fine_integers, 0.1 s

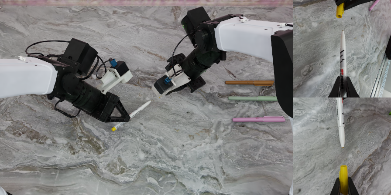R 352 -43 48, -9 55 -83, 73 60 32, 12. L 259 68 61, -5 -70 -72, -57 -57 59, 9. Camera -111 0 724, 54 2 -84, 2 -100 -1
35154,-4279,4840,-10690,-25219,-7070,1217,25912,6812,6061,22656,-7360,2318,893

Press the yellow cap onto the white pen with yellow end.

34658,-3508,6821,-10160,-25245,-7666,0,26212,6468,7071,22345,-7222,2299,0
